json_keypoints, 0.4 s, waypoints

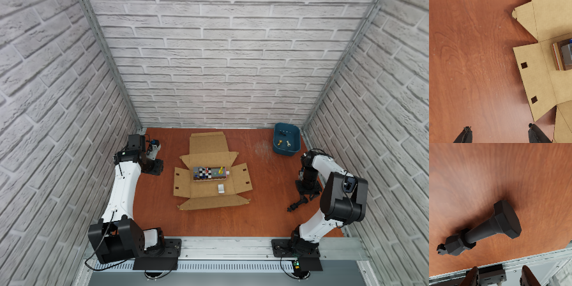R 204 -393 75, -34 -14 -93, -9 -98 18, 40. L 294 327 202, 41 -7 -91, -18 -98 -1, 47. Camera -124 64 901, 63 -1 -78, 0 -100 1
{"right": {"points": [245.0, -376.7, 186.6, 206.4, -364.2, 69.9, 200.9, -422.5, 80.6]}, "left": {"points": [244.9, 334.8, 311.8, 287.9, 293.7, 202.3, 299.7, 360.0, 202.7]}}

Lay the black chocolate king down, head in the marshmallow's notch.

{"right": {"points": [224.2, -380.3, 184.5, 218.3, -362.1, 62.4, 190.0, -413.9, 70.5]}, "left": {"points": [244.7, 334.8, 311.9, 287.8, 293.6, 202.5, 299.6, 359.8, 202.9]}}
